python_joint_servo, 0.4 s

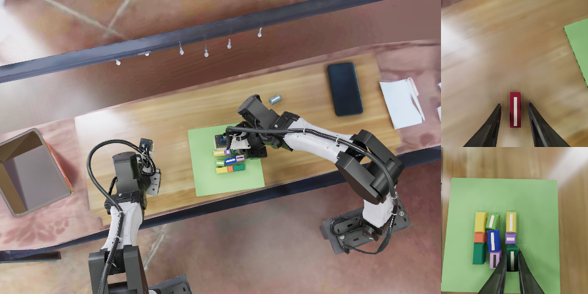R joints 30 112 66 -23 -22 -44, 324 -46 23, 10 50 -86, 98 -19 0, 15. L joints -11 99 45 -8 10 17, 353 210 14, 42 -26 -87, -52 -86 0, 40. Camera 79 91 1304, 20 -7 -98, -35 -94 0
right.servo_j([0.527, 1.955, 1.144, -0.399, -0.378, -0.776])
right.gripper.move(0.015)
left.servo_j([-0.200, 1.730, 0.782, -0.142, 0.177, 0.302])
left.gripper.move(0.040)

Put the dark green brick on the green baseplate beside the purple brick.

right.servo_j([0.536, 2.004, 1.141, -0.389, -0.368, -0.777])
right.gripper.move(0.008)
left.servo_j([-0.202, 1.751, 0.772, -0.144, 0.180, 0.310])
